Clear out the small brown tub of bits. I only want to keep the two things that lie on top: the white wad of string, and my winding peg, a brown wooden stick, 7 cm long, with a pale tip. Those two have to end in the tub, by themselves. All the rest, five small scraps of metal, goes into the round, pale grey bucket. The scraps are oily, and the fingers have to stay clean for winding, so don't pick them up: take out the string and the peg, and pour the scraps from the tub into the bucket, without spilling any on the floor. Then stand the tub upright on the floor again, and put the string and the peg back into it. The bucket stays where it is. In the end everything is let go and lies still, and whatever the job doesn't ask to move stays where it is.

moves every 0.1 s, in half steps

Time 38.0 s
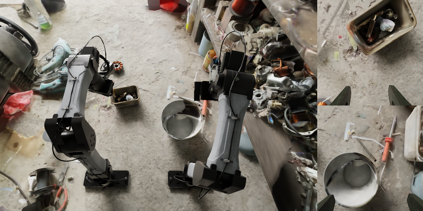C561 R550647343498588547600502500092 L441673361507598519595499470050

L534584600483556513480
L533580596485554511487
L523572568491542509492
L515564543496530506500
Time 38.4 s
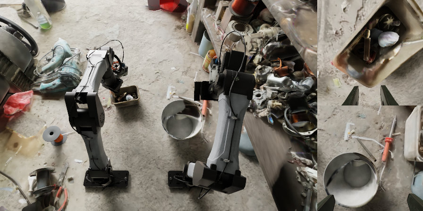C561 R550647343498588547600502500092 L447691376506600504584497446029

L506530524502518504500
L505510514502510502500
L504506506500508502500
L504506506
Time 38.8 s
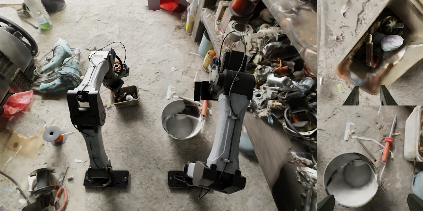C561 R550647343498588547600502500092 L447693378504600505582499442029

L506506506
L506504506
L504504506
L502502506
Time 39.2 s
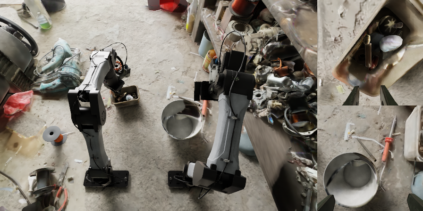C561 R550647343498588547600502500092 L447694378504600504580499440029

L500498506
L500496506
L500496506
L500496504
L500496504
L500496504
L500496502
hold
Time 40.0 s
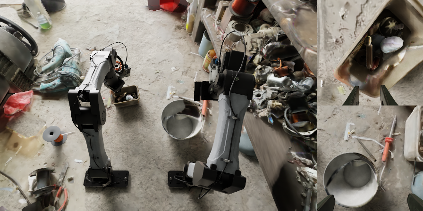C561 R550647343498588547600502500092 L447694378504600504580499440029

hold
hold
L506520502502498504500
L510542503503496510500
L509564491497496508500
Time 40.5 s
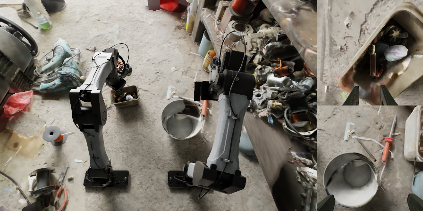C561 R550647343498588547600502500092 L449695382503599510579504439029

L504576480492494507500
L495574482492494505500
L492574479490494503500
L494564478490494503500
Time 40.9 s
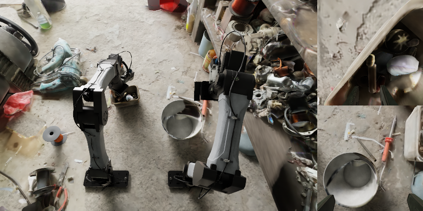C561 R550647343498588547600502500092 L450706382500599511579506439029

L496558478488494501500
L496540478490494501500
L496528478490494501500
L498522478492494501500
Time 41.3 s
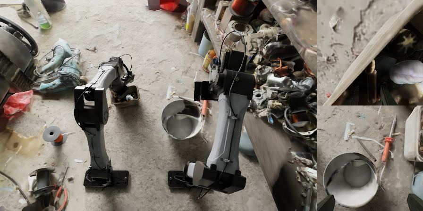C561 R550647343498588547600502500092 L449709382500600510579506440029

L498520478492496501500
L498520478492496501500
L498518478492496501500
L497514484494496500500
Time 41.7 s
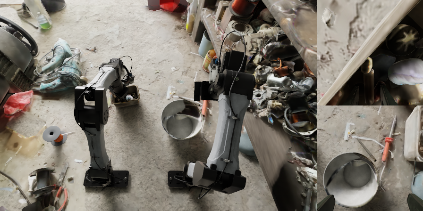C561 R550647343498588547600502500092 L449711380500600508580505440029

L499508492
L500504496
hold
hold
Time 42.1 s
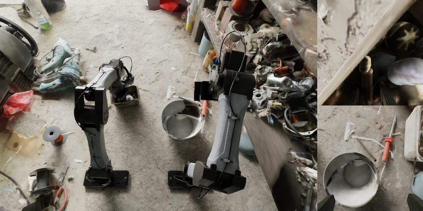C561 R550647343498588547600502500092 L449712380500600507581504441029

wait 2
L500500500500500500495
L500500502500500500495
L500500502500500500492
L500500502500500500492
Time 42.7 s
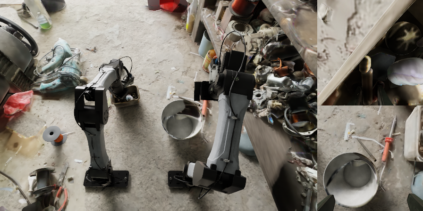C561 R550647343498588547600502500092 L449712380499600507581504441019

L500500502500500500492
L500500502500500500492
L500500504500500500494
L500498502500500500495
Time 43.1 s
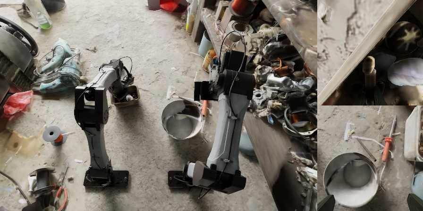C561 R550647343498588547600502500092 L449712380499600506581504441012

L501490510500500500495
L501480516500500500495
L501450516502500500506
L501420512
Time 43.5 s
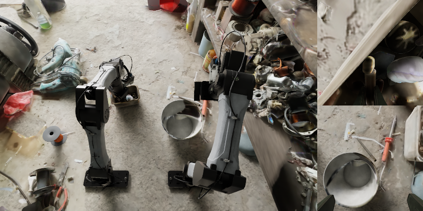C561 R550647343498588547600502500092 L449710379499600503581502441012

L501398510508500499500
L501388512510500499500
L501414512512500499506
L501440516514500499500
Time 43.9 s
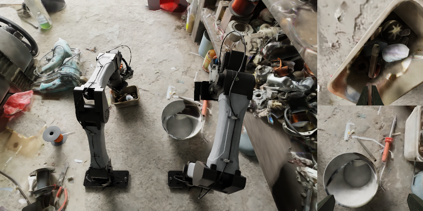C561 R550647343498588547600502500092 L449699380499600502581502441006

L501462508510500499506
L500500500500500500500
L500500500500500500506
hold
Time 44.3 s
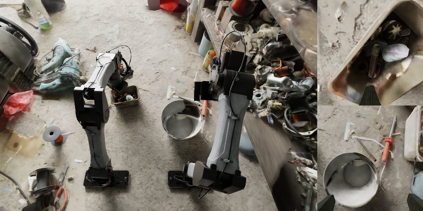C561 R550647343498588547600502500092 L449699380499600502581502441002

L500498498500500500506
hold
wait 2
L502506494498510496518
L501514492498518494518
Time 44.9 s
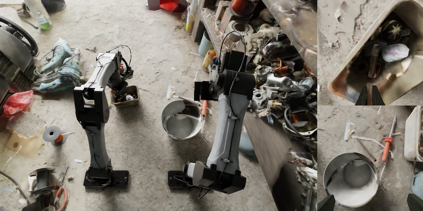C561 R550647343498588547600502500092 L449700380499600501580502440013

L503524488497524492523
L503528490497528490514
L506532494499522490507
L506536500501516492500
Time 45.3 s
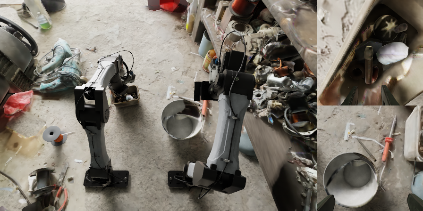C561 R550647343498588547600502500092 L450705378501600500573499432031

L504540498501508492500
L504540498500506494500
L502536498500504494500
L502532500500504494500
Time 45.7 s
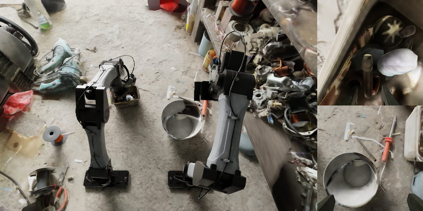C561 R550647343498588547600502500092 L450710378501600501572499431031

L502524498498504494500
L502516498498504494500
L502508500500502494500
L502506500502502494500
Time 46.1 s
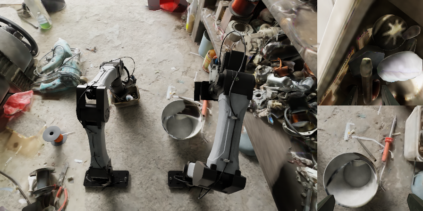C561 R550647343498588547600502500092 L450712378502600500572499431031

L502506500500502494500
L502504500
hold
hold
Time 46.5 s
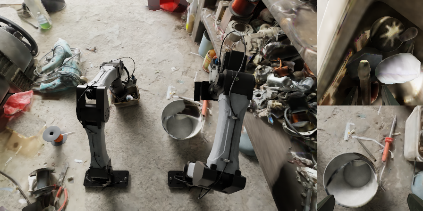C561 R550647343498588547600502500092 L451713378504600500572497430031

hold
hold
hold
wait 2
L496500504500500502495
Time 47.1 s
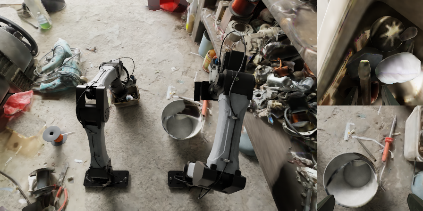C561 R550647343498588547600502500092 L451713378504600499571496430031

L494500506500500502495
L496500506500500502492
L498500504500500502492
L498500504500500502492
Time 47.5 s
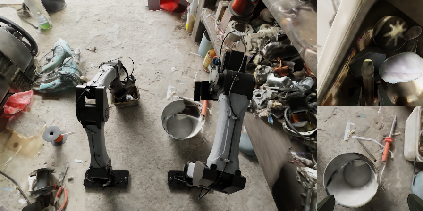C561 R550647343498588547600502500092 L450713379504600500572497430021

L500500502500500502492
L500500502500500500492
L500500502500500500494
L502500502500500500495
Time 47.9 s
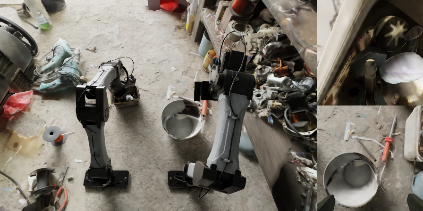C561 R550647343498588547600502500092 L450713379504600500572497430012

L502500502500500500495
L503490508500500500495
L501482514500500500506
L499450514
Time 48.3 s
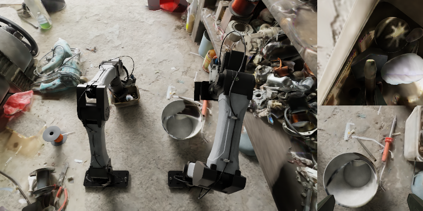C561 R550647343498588547600502500092 L450712379504600497572495430011

L499418510
L497392510510500499500
L495384512512500501500
L495414510512500499500
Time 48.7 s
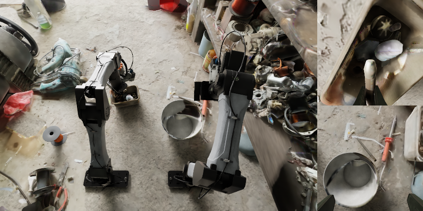C561 R550647343498588547600502500092 L450700379504600496571494430012

L495444512512500501500
L496468504508500499500
L496470502508500499500
L496472504508500499500
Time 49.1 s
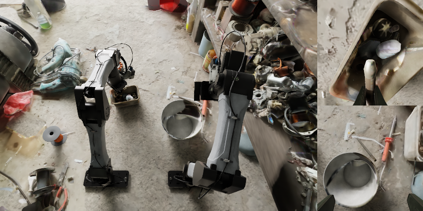C561 R550647343498588547600502500092 L450698380504600497571495430012

L496472504508500499500
L496472504508500499500
L498476502506500500500
L500478500506500500500
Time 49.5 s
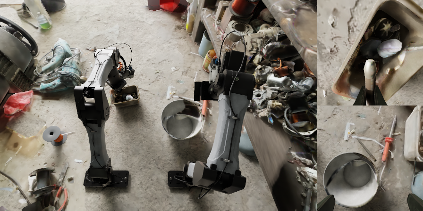C561 R550647343498588547600502500092 L449697380504600498571496430012

L500480502506500500500
L500486500
L500496500
hold
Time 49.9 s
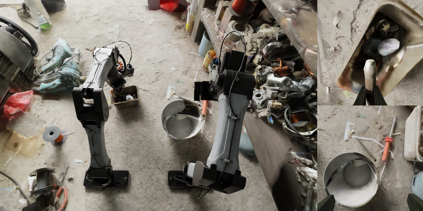C561 R550647343498588547600502500092 L449694381504600500571497430012

L500504500
L500504498
L500504500
L500504500
L502504500
L502504500
L500504500
L502504500
L497504488498488500500
L492504479498476500500
L485504457498454500500
L478500445500436502500
L471496432500416502500
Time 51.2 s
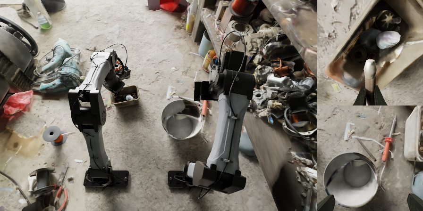C561 R550647343498588547600502500092 L447695374504600501584497446012

L466496424498404504500
L464502416496394504500
L462506417496390504500
L460508419496390504500
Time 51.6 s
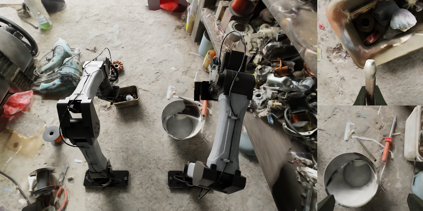C561 R550647343498588547600502500092 L443693361504600502600496491012

L460508421496390506500
L465524430496402506500
L469538438496414506500
L476576454494438506500
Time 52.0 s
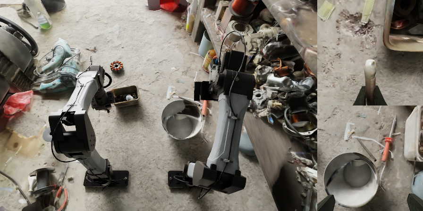C561 R550647343498588547600502500092 L439695352502600503595497532012

L481606463494456506500
L488618469492474507500
L489616467488484507500
L490594475488490505500
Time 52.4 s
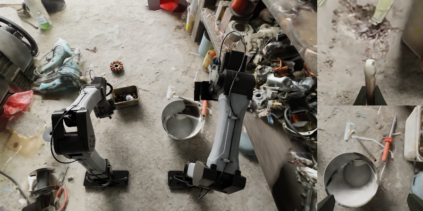C561 R550647343498588547600502500092 L437711350501600506588496547012

L490580475486492505500
L490554477488494505500
L492536479490494505500
L492528479490494505507
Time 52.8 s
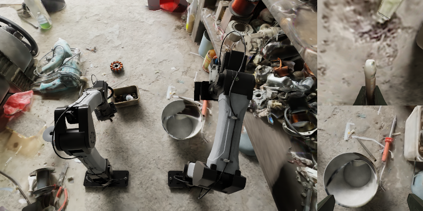C561 R550647343498588547600502500092 L437716349501600505588496547012

L493528481490494505500
L491522485490494505520
L491516487490494505520
L491512489492496505510
